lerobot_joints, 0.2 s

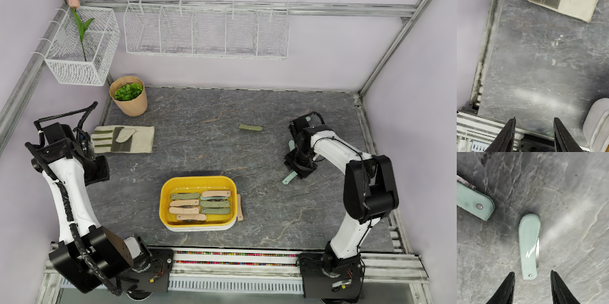R joints 15 107 72 -58 -1 64, 312 -214 48, -5 1 -100, -75 -66 3, 39. L joints 32 73 69 -73 3 13, 215 427 192, 23 8 -97, 31 -95 0, 40. Camera -96 43 936, 48 -1 -88, 2 -100 2
{"right_j1.pos": 15.4, "right_j2.pos": 107.3, "right_j3.pos": 72.4, "right_j4.pos": -57.8, "right_j5.pos": -0.8, "right_j6.pos": 63.9, "right_grip.pos": 41, "left_j1.pos": 32.3, "left_j2.pos": 72.6, "left_j3.pos": 69.5, "left_j4.pos": -72.7, "left_j5.pos": 3.4, "left_j6.pos": 13.4, "left_grip.pos": 43}

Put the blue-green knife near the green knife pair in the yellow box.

{"right_j1.pos": 15.6, "right_j2.pos": 106.8, "right_j3.pos": 72.4, "right_j4.pos": -56.4, "right_j5.pos": 0.1, "right_j6.pos": 64.8, "right_grip.pos": 42, "left_j1.pos": 32.3, "left_j2.pos": 72.6, "left_j3.pos": 69.5, "left_j4.pos": -72.7, "left_j5.pos": 3.4, "left_j6.pos": 13.4, "left_grip.pos": 42}
